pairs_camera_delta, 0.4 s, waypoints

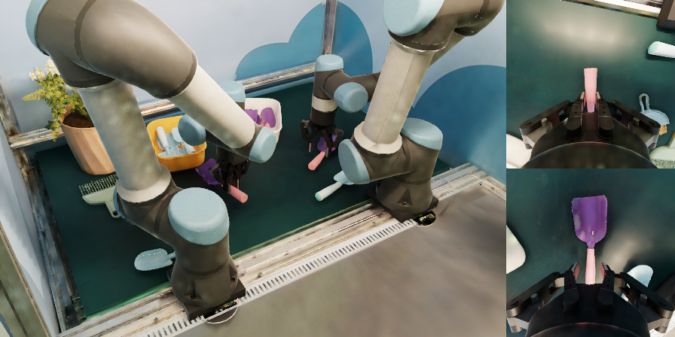R 209 -61 1402, 0 80 60, 88 28 -37, 46. L -61 45 1241, -1 81 59, -78 36 -51, 20. Camera 830, 0 -80 -59

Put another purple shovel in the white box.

R: position x=+0 y=+16 z=+9 rotation rx=-0.3 ry=+0.2 rz=+0.1 grip=-40 | L: position x=+10 y=-128 z=+55 rotation rx=+0.4 ry=-27.4 rz=-20.5 grip=-20
